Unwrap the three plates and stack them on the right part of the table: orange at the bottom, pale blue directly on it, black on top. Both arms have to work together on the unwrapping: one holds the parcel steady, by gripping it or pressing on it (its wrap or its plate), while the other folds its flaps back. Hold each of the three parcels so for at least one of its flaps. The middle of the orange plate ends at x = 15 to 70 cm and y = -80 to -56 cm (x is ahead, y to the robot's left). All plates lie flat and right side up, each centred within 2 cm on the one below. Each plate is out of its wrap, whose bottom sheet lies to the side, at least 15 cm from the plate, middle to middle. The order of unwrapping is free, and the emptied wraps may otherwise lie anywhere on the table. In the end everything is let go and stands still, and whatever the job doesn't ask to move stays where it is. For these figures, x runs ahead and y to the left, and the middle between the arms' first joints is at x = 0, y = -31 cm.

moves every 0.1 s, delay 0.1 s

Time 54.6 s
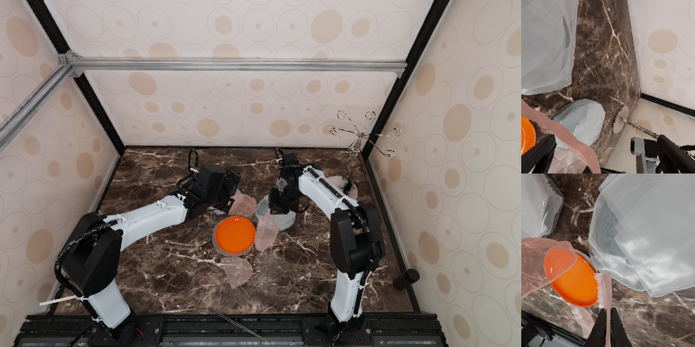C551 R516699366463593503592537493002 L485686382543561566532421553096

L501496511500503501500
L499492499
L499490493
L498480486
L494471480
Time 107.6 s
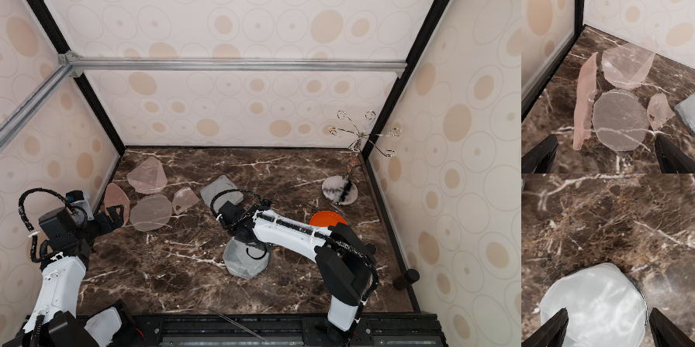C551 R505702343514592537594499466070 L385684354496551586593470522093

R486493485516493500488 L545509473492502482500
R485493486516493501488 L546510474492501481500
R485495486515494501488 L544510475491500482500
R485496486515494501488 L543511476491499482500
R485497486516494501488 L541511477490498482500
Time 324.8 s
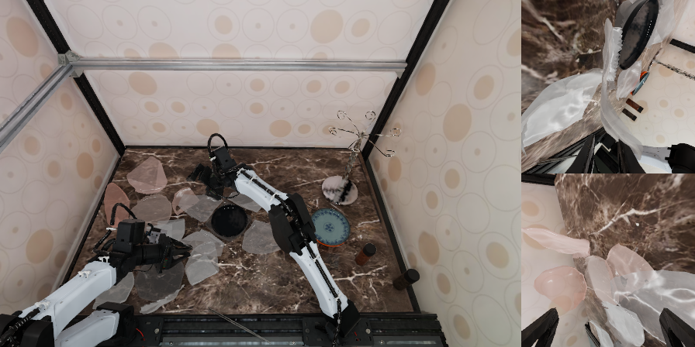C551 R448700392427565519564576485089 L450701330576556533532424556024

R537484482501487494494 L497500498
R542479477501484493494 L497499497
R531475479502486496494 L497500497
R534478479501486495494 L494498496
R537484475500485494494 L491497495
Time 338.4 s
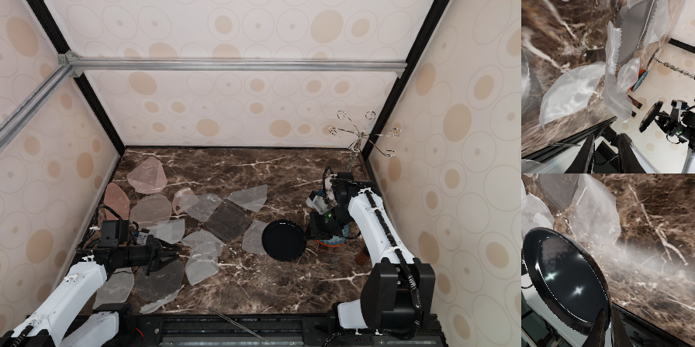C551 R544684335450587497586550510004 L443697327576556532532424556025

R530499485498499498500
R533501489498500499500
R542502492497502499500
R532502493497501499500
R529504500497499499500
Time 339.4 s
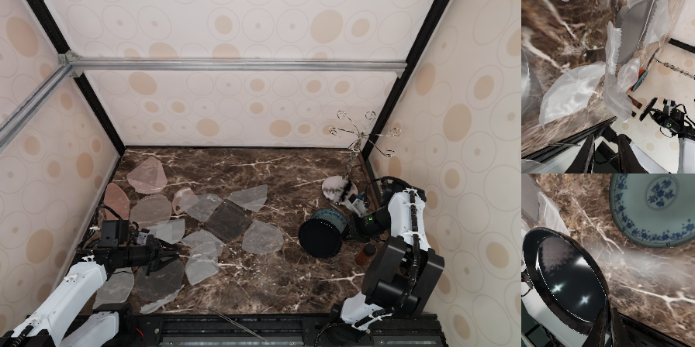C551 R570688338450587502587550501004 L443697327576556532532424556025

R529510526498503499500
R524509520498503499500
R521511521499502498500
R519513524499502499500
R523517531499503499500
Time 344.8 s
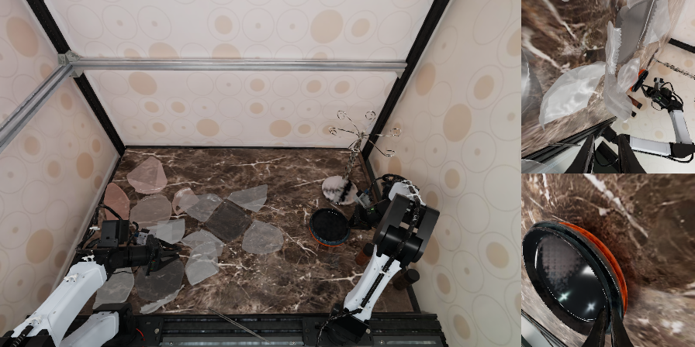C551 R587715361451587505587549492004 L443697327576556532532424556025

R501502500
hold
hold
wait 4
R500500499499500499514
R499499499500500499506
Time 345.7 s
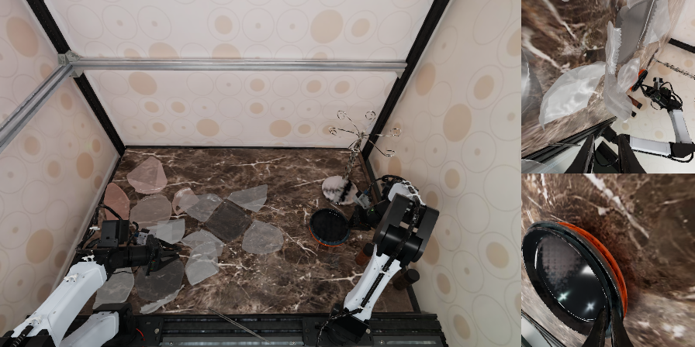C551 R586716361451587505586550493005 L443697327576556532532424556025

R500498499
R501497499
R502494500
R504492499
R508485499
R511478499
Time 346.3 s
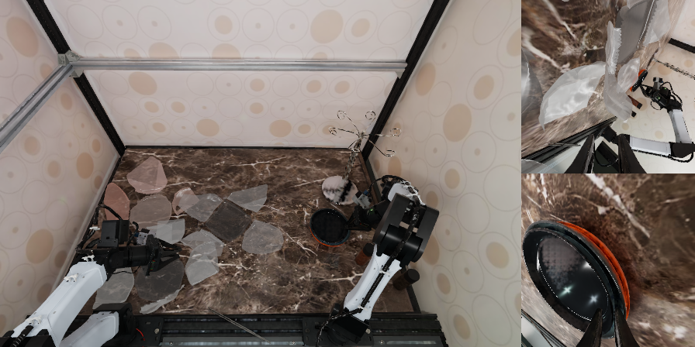C551 R586716361450587504586550492010 L443697327576556532532424556025

R516468498
R520462496
R514470494
R507480493
R500490492497498499500
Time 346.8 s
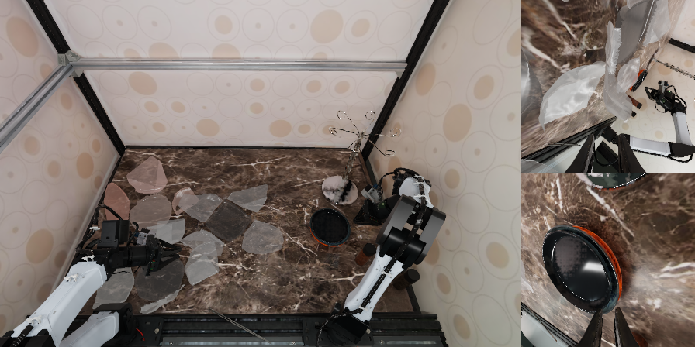C551 R592707362451587507586550493010 L443697327576556532532424556025

R501492495
R502492497
R503492498
R502494499
R501495500
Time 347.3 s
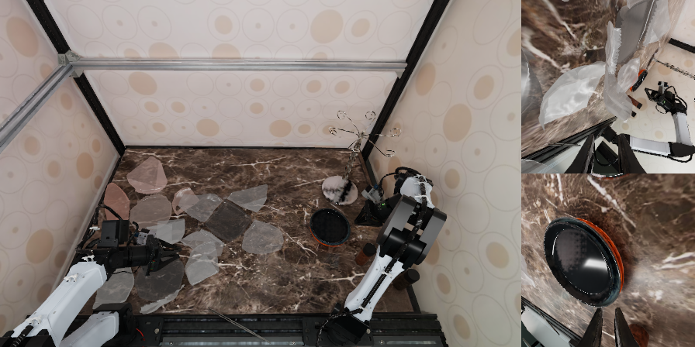C551 R592706361450587504586550492010 L443697327576556532532424556025

R501496500
R501496501
R500497501
R500497501
R500497501
R500497501
R500497501
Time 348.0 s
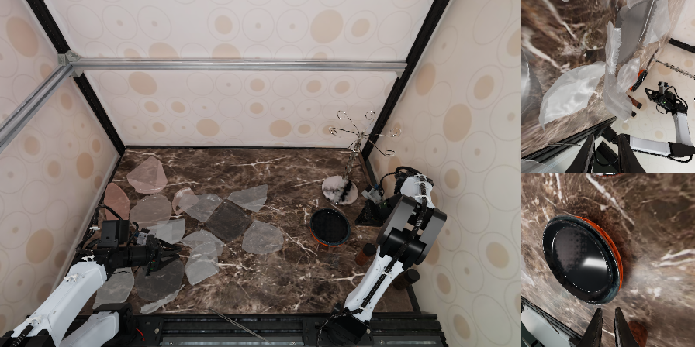C551 R592706360451587503587549492010 L443697327576556532532424556025

hold
hold
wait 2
L500491500
L500481500
L500470500
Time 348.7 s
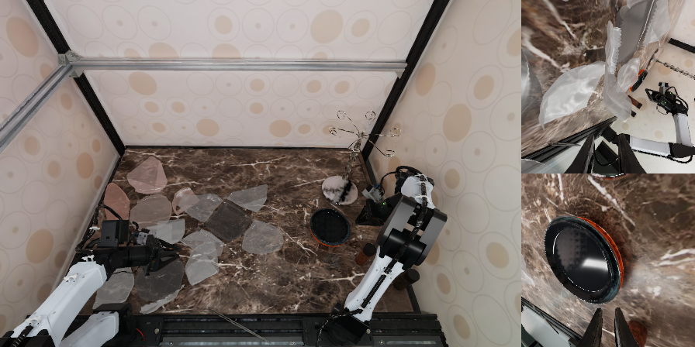C551 R592705360452587504587549492010 L443695327576556532532424556025

L500464498
L501469495
L501475493495500500500
L501487492494500500500
L501496492494500500500
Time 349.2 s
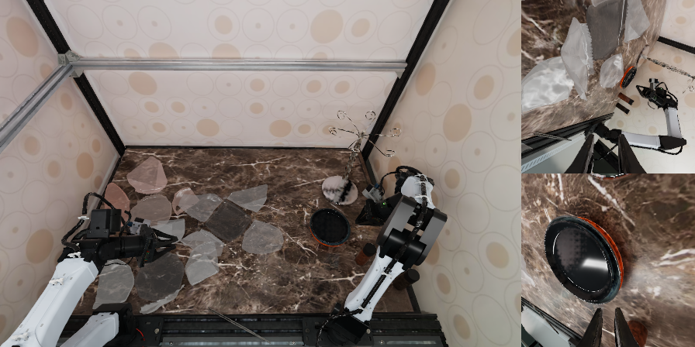C551 R592705360452587504587549492010 L443682328576555535532422553025

L501502493495500500500
L501502495496500500500
L500501496
L500501497
hold
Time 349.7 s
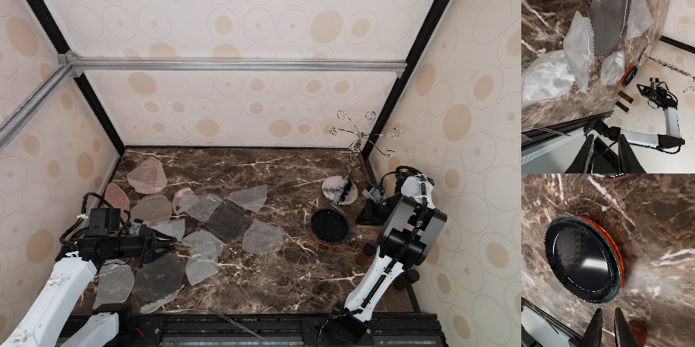C551 R592705360452587504587549492010 L443682327576556533532424556025

hold
hold
hold
hold
hold
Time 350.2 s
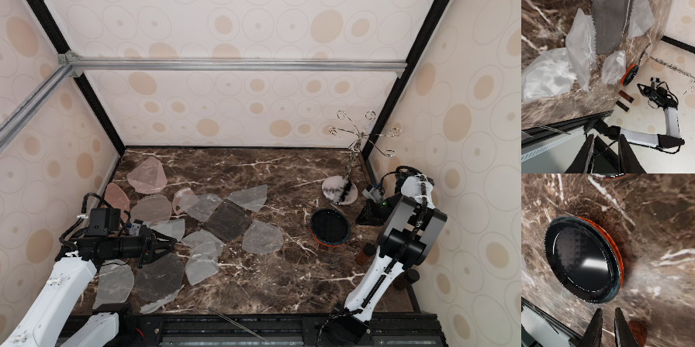C551 R592705360452587504587549492010 L443682327576556532532424557025

hold
R500493501500507500540 L500500500500500500540
R500485501500513501540 L500500501500500500540
R500478501500518501540 L500500501500500500535
R499476500500521501531 L500500501500500500516
R498480498499522502522 L500500500500500500509
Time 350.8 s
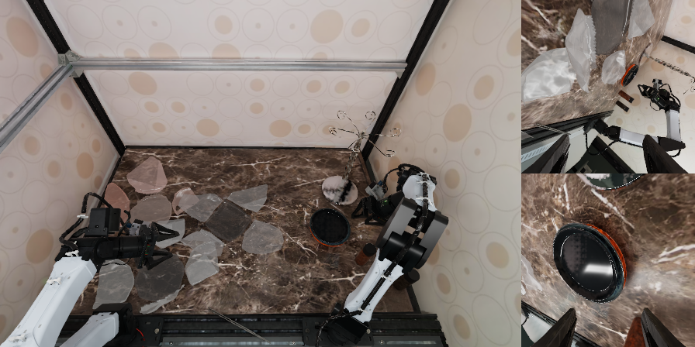C551 R592698362454588511587547484072 L443682327576556532532424557078

R498485497498521503507
R500490498498519504500
R500496499498514503500
R501498498498512503500
R500498498498511503500
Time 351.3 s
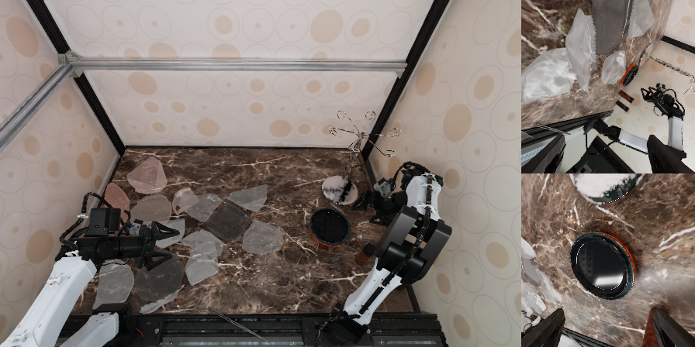C551 R592693361456588519582548469078 L443682327576556532532424557079

R500496498499511503500
R501494498499511502500
R501494498499511502500
R501497499499509502500
R501501498499507502500
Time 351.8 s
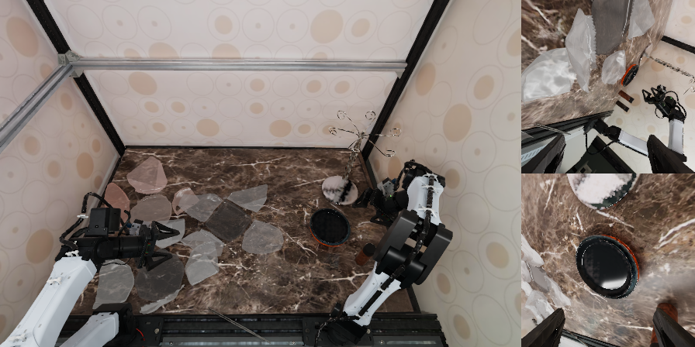C551 R592689361458588523579548461078 L443682327576556532532424557079

R501504498499505502500
R501505498499503502500
R502504498499503502500
R502504498500503501500
R501504499
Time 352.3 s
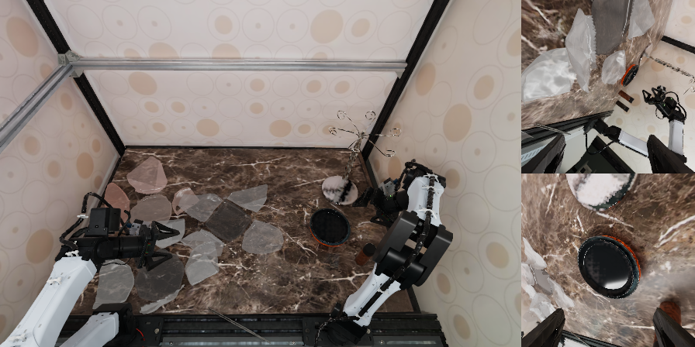C551 R592689361458587524577549458078 L443682327576556532532424557079

R500502500
hold
hold
hold
hold
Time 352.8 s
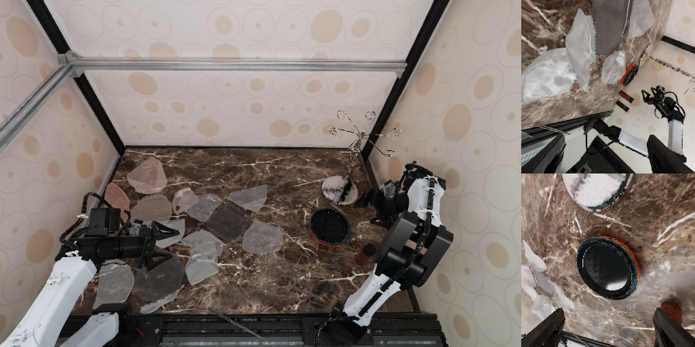C551 R592690361458587525576549457078 L443682327576556532532424557079

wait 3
R489499497
R479497495
R472496493
R471495495
R476498497
R481501498
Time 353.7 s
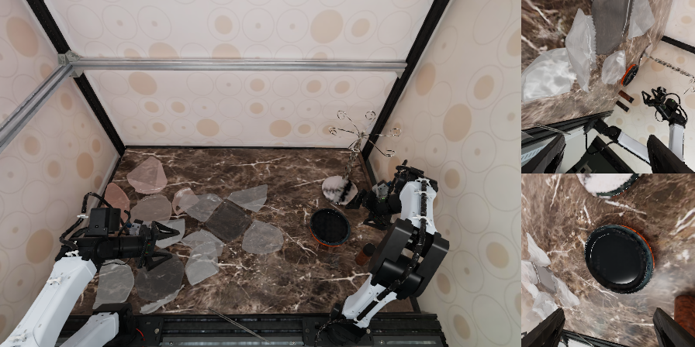C551 R584688358458587525576549458078 L443682327576556532532424557079

R486502499
R489502499
R491501500
R491501499
R490501499
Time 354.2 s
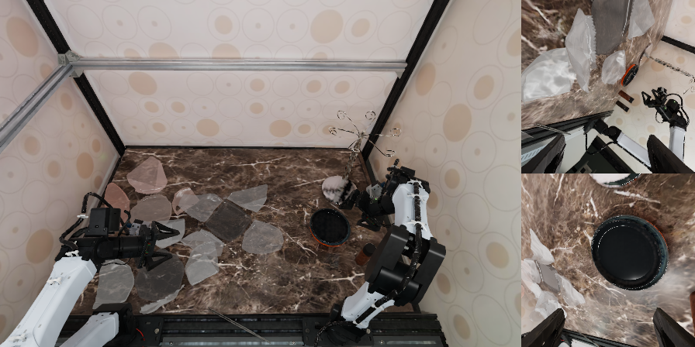C551 R579687357458587526576549457078 L443682327576556532532424557079

R490502498
R491502499
R494503500
R497503500
R499503500
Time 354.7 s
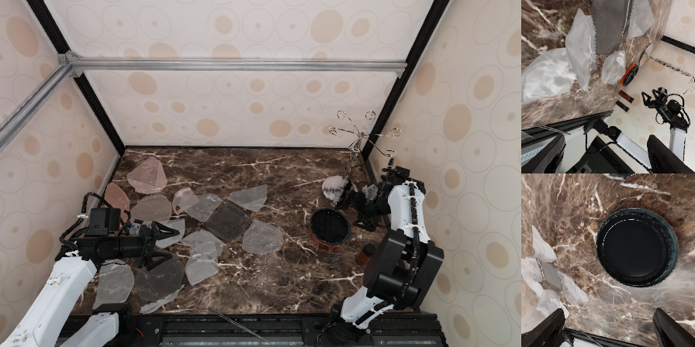C551 R576687357458587525575549456078 L443682327576556532532424557079

R499503500
R499503500
R499503500
R500503500
R500502500
hold
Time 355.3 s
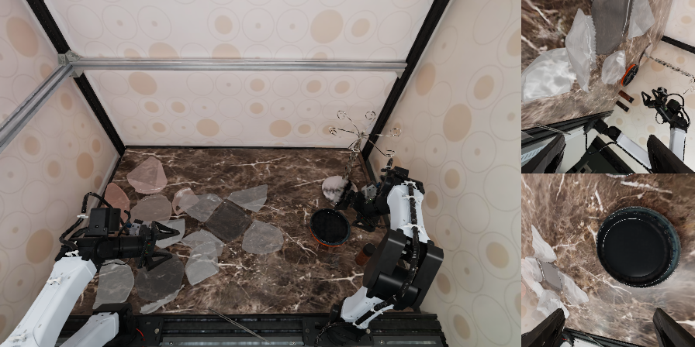C551 R575687357458587525575549456078 L443682327576556532532424557079

hold
R501502499
R501502499
hold
hold
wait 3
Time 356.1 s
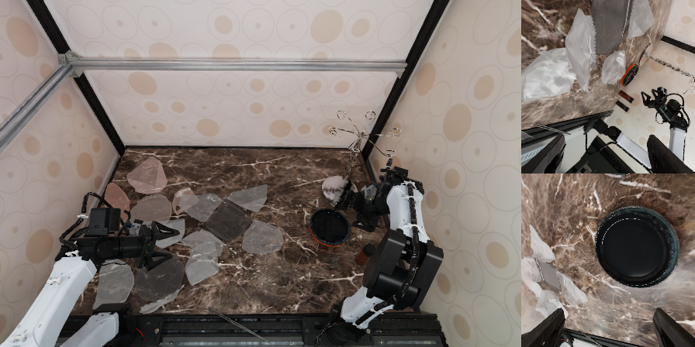C551 R575687356458587525576549456078 L443682327576556532532424557079

hold
hold
hold
hold
hold
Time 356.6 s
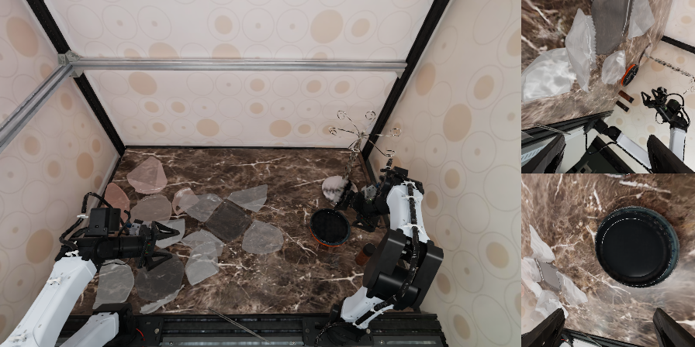C551 R575687356458587525576549456078 L443682327576556532532424557079

hold
hold
hold
hold
hold
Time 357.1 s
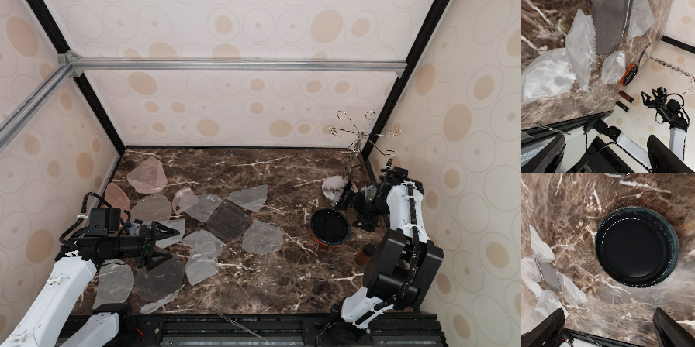C551 R575687356458587525576549456078 L443682327576556532532424557079

done
